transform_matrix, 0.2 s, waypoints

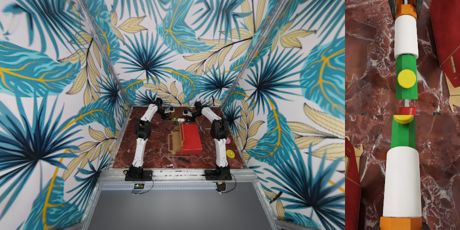R 469 -88 98, 0 72 -70, 100 -2 -1, 33. L 478 68 135, -1 -73 -68, -100 2 -1, 56. Camera -105 62 890, 63 -2 -78, -1 -100 2
right matrix: 0.018 1.000 0.005 0.469 0.697 -0.016 0.717 -0.088 0.717 -0.009 -0.697 0.098; gripper: 0.033
left matrix: -0.023 -1.000 -0.006 0.478 -0.681 0.020 -0.732 0.068 0.732 -0.013 -0.681 0.135; gripper: 0.056

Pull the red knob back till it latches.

right matrix: 0.016 1.000 0.020 0.472 0.709 -0.025 0.704 -0.089 0.705 0.003 -0.709 0.097; gripper: 0.000
left matrix: -0.006 -1.000 -0.011 0.477 -0.705 0.012 -0.709 0.081 0.709 0.004 -0.705 0.140
